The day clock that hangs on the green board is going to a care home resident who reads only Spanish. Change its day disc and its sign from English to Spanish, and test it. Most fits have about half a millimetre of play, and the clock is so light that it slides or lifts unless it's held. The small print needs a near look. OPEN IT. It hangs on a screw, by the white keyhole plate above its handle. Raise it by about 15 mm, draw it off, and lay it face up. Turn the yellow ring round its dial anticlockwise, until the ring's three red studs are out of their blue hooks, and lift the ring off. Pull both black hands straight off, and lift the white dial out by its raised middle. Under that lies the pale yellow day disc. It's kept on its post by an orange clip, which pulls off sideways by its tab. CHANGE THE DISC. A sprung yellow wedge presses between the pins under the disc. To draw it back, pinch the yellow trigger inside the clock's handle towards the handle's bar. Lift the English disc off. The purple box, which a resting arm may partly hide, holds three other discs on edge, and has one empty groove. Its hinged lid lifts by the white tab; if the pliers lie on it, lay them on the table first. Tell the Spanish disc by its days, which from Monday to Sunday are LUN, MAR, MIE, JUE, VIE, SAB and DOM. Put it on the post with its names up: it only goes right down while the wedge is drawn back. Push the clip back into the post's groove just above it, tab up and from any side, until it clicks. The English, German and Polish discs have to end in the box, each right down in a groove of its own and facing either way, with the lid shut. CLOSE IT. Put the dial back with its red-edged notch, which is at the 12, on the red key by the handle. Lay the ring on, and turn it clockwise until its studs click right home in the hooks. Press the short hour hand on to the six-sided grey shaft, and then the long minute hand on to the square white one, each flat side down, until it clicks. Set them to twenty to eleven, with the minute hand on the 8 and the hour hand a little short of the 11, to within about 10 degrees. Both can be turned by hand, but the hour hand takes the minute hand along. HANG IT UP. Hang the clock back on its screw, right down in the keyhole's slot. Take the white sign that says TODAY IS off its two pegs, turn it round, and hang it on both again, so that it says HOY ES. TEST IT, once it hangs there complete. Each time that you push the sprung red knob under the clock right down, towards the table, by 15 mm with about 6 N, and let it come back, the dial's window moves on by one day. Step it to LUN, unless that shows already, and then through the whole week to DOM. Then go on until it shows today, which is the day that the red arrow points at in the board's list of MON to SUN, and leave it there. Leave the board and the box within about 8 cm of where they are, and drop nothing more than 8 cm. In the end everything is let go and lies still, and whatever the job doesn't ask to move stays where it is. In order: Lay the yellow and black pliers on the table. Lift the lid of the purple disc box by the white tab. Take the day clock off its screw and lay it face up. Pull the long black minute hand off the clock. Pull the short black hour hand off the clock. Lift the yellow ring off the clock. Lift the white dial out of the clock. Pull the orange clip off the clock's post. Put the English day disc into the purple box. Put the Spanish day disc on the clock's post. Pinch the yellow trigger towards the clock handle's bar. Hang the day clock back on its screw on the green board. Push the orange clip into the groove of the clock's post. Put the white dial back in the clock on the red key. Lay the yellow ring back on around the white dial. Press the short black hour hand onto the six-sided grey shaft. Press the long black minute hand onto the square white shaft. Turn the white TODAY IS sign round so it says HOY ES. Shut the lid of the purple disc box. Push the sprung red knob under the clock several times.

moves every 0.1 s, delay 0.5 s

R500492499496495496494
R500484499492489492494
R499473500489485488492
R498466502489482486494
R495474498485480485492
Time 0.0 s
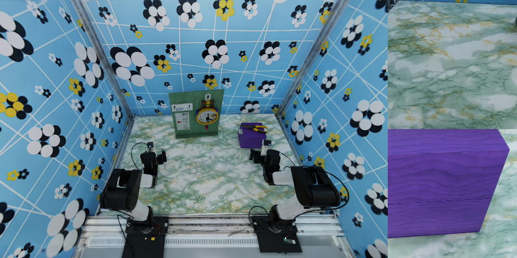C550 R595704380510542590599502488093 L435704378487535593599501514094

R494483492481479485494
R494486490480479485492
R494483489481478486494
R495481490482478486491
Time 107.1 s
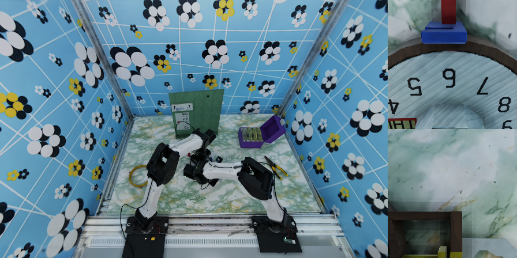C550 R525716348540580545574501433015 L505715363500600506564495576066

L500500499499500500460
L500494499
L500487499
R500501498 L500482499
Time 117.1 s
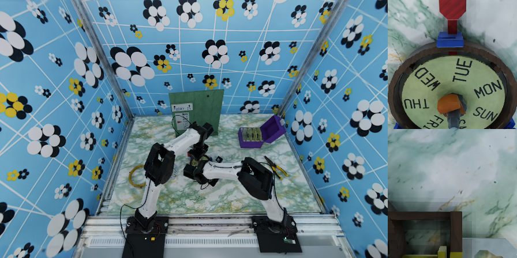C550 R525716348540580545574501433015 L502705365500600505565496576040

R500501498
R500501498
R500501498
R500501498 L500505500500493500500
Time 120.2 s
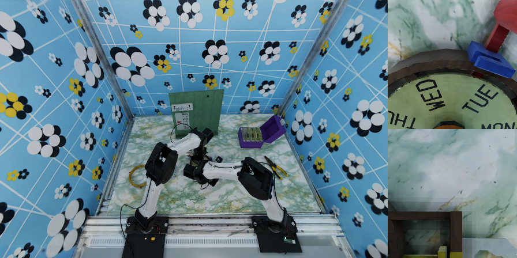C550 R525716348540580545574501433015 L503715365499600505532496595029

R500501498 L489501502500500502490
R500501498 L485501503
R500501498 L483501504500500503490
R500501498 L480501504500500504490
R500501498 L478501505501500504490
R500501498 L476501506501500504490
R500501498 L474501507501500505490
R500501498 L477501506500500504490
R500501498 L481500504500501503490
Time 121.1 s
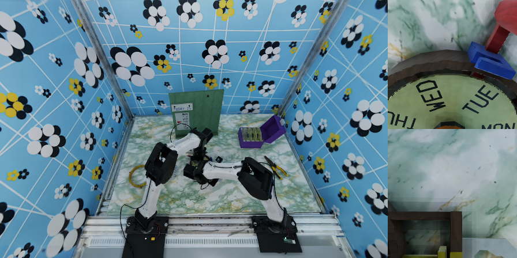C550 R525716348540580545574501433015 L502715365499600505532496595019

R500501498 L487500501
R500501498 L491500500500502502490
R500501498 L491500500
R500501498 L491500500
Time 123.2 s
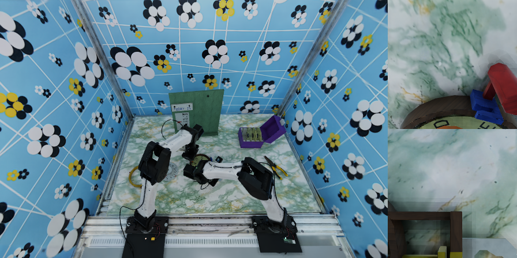C550 R525716348540580545574501433015 L489712368497600503541498591019

L497501511506509496490
L500499511506506496490
L502499510506505497490
L502499507505504497490
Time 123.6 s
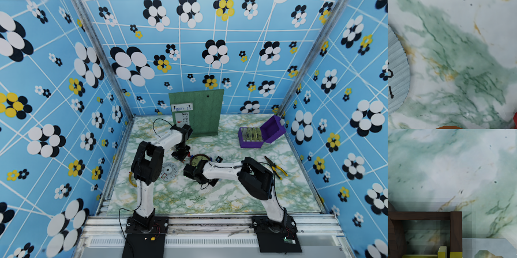C550 R525716348540580545574501433015 L476715367496600500556502583019

L501499507504503497490
L501500507504502498490
L501501507504502498490
L501502506503502498490
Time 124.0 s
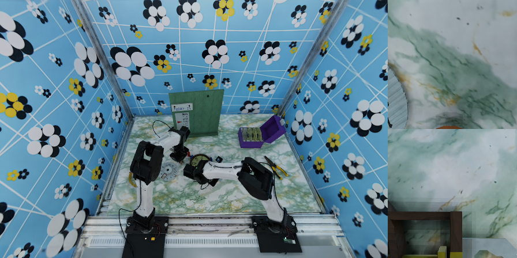C550 R525716348540580545574501433015 L474719368497600502562500578019

L501500505503502498490
L501500505502502498490
L501500504
L501500504
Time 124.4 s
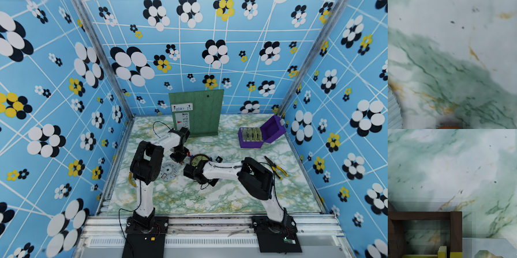C550 R525716348540580545574501433015 L474720368498600503563499578019

L501500504502501499514
L501500504502501499514
L500500503502501499513
L500498502
L500498501
L501497501
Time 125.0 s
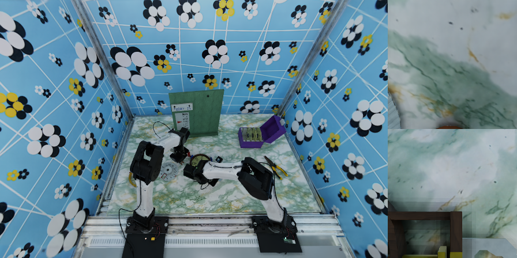C550 R525716348540580545574501433015 L474721368498600504564498577019

L501497500
L501497500
L501497500
L501497500
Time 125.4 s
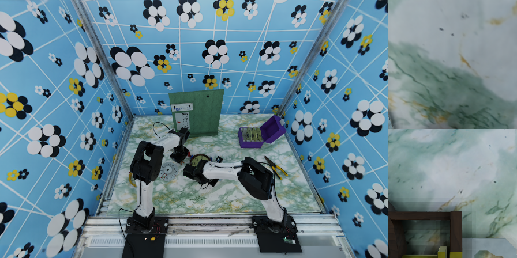C550 R525716348540580545574501433015 L474721369499600506564496577032

L501497500
L501497500
L501497500
L501497500
L501498500
L500498500
L500498500
L500498500
L500498500
L501498501
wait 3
L502480501
L505461500500501499500
L514450498500504499500
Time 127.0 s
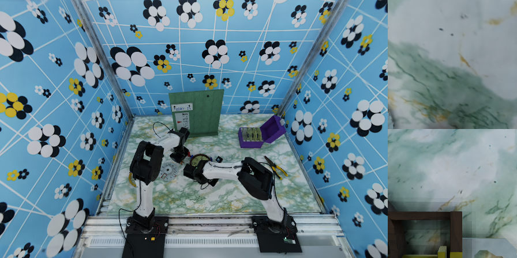C550 R525716348540580545574501433015 L474721369499600506564496576032

L522449494500507500500
L532468486497511501505
L538486481495513502505
L531499483495511502500
L529506487495510502505
L527512490495510503505
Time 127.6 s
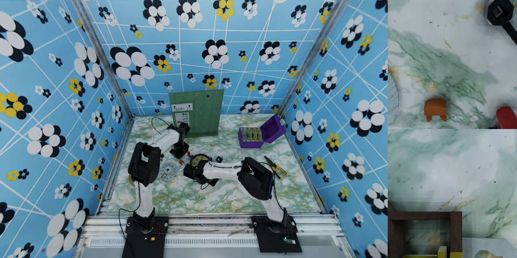C550 R525716348540580545574501433015 L475712371500600508565494576032

L528514493496510503500
L526513493497509502500
L516512495497506502500
L512513497497505502500
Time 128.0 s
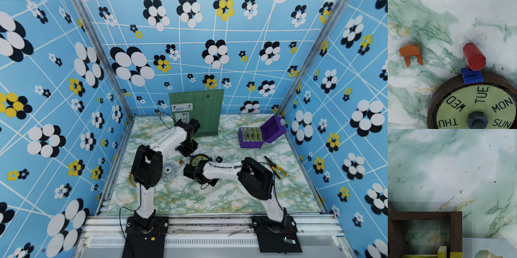C550 R525716348540580545574501433015 L489700368503599510574491566037

L511515499497504502500
L512517498497505502500
L512517497497505502500
L512515498498504502500
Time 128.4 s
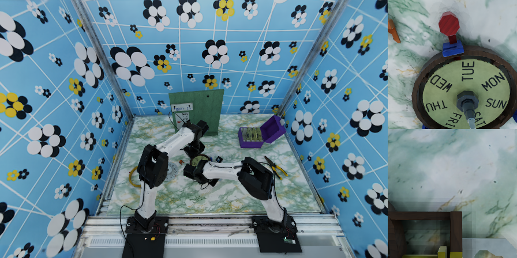C550 R525716348540580545574501433015 L497700365503600508580493559041

L511515499498504502500
L511515499498504502500
L509515499498504502500
L506514500498503502500
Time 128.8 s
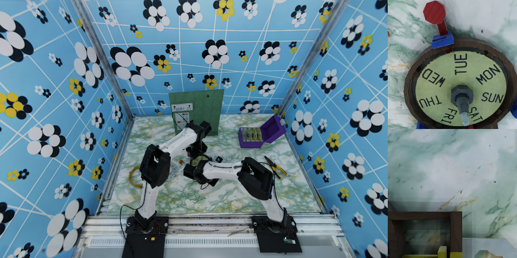C550 R525716348540580545574501433015 L500701365503600508582493556041

L504513501498502502500
L503513501
L503513501
L502513500498501502500
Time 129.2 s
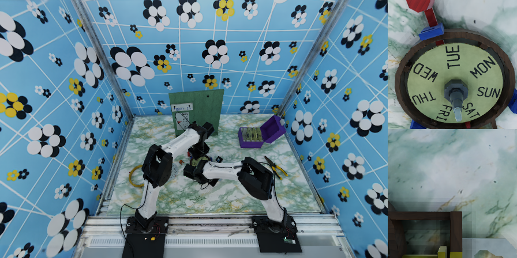C550 R525716348540580545574501433015 L503702364503600508584494554041

L502511500
L502506500
L501502501
hold
